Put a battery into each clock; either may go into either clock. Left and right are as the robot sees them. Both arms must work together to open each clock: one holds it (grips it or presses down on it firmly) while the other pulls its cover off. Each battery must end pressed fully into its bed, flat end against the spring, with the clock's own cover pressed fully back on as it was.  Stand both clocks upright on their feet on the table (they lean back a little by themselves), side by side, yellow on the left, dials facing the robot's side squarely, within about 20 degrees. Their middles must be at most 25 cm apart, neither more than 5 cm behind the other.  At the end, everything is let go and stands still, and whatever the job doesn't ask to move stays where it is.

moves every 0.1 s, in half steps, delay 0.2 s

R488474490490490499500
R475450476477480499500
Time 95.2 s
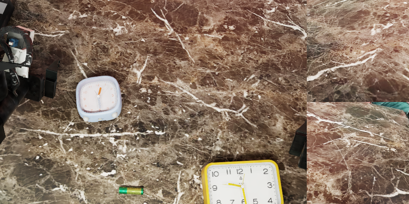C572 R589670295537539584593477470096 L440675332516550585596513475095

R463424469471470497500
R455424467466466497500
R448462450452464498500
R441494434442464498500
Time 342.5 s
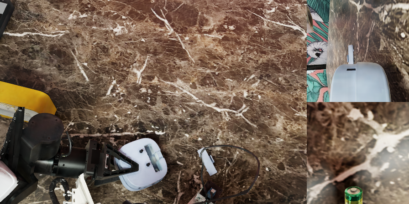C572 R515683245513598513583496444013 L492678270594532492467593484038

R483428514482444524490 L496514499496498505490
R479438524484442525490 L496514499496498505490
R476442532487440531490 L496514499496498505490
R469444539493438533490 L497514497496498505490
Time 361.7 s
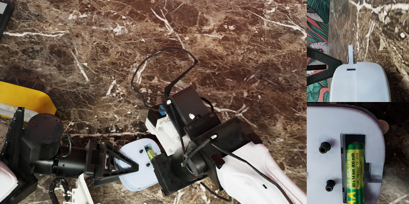C572 R505676269463592491583538541000 L492678270594532492467593484038

R494508516 L496514499495498506490
R499512510494500498500 L496514499495498506490
R500512506494500498500 L496514499495498506490
R501510508 L496514499495498506490
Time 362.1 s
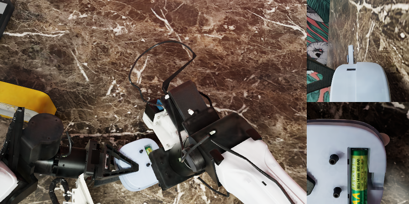C572 R504675271462592492583538542000 L492678270594532492467593484038

R501510508 L496514499495498506490
R499510507 L496514499495498506490
R498510509 L497514497495498506490
R498510509 L497514497495498506490
R499510510 L496514499495498506490
R499510510 L496514499495498506490
R498510509 L496514499495498506490
R498510509 L496514499495498506490
R499508510 L496514499495498506490
R501508508 L496514499495498506490
R501510508 L496514499495498506490
R499510507 L496514499495498506490
R499510507 L497514497495498506490
R499510507 L497514497495498506490
R501510508 L496514499495498506490
R501510508 L496514499495498506490
R499508507 L496514499495498506490
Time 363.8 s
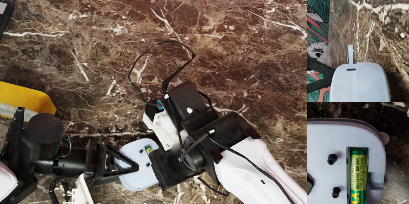C572 R504675271462592491583538541000 L492678270594532492467593484038

R496506507 L496514499495498506490
R496504507 L496514499495498506490
R496504507 L496514499495498506490
R498504509 L497514497495498506490
R504490508 L496514499495498506490
R508478509 L496514499495498506490
R505478515 L496514499495498506490
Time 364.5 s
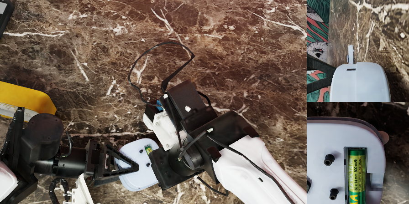C572 R504676271463592490583538541000 L492678270594532492467593484038

R502482520 L497514497495498506490
R498488521 L496514499495498506490
R498496514 L496514499495498506490
R498510509 L496514499495498506490
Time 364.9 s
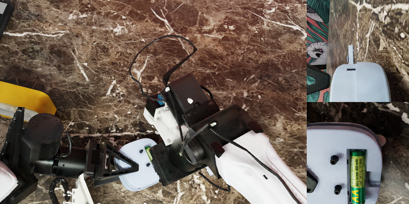C572 R504672274462592492583538541000 L492678270594532492467593484038

R498518506 L497514497495498506490
R495522506 L496514499495498506490
R494520508 L496514499495498506490
R494514508 L496514499495498506490
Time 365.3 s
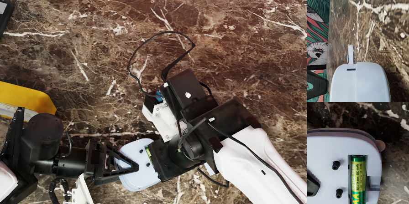C572 R504673274463592490583538541000 L492678270594532492467593484038

R495510509 L496514499495498506490
R496508507 L496514499495498506490
R496508507 L496514499495498506490
R498508506 L497514497495498506490
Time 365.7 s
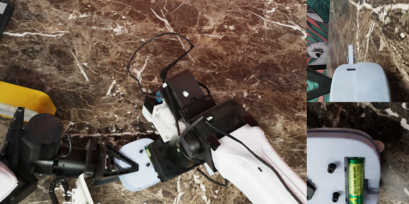C572 R504674274463592490583538541000 L492678270594532492467593484038

R499508507 L497514497495498506490
R499508507 L496514499495498506490
R498508506 L496514499495498506490
R498508506 L496514499495498506490
R498508506 L496514499495498506490
R499508507 L496514499495498506490
R498508506 L496514499495498506490
R498508506 L497514497495498506490
R498508506 L497514497495498506490
R499508507 L496514499495498506490
R499508507 L496514499495498506490
R498506506 L496514499495498506490
R496504505 L496514499495498506490
R496504505 L496514499495498506490
R496502505 L496514499495498506490
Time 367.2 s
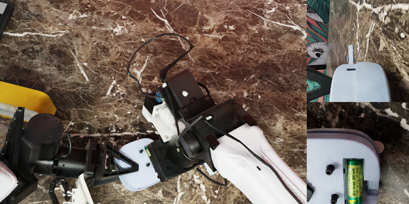C572 R504674274464593489583537540000 L492678270594532492467593484038

R496502505 L496514499495498506490
R496500505 L496514499495498506490
R496502505 L497514497495498506490
R498500506 L497514497495498506490
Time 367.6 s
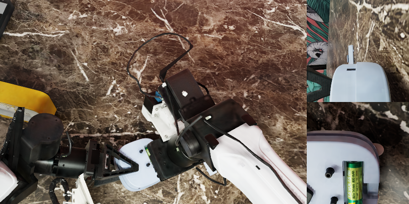C572 R503675274463592490583538541000 L492678270594532492467593484038

R498500506 L496514499495498506490
R493514502 L496514499495498506490
R487526500 L496514499495498506490
R488534492 L496514499495498506490
R490542487 L496514499495498506490
R494546476 L496514499495498506490
R498540475494500498500 L497514497495498506490
R499544470492500494500 L497514497495498506490
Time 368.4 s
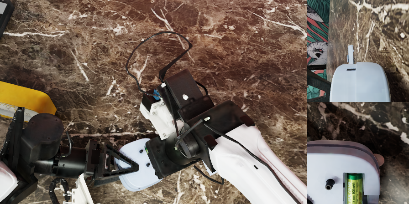C572 R502676276461592493583538541000 L492678270594532492467593484038

R499548467492498494500 L496514499495498506490
R499554465491498492500 L496514499495498506490
R498558462491498492500 L496514499495498506490
R499550467492498494500 L496512499495498506490
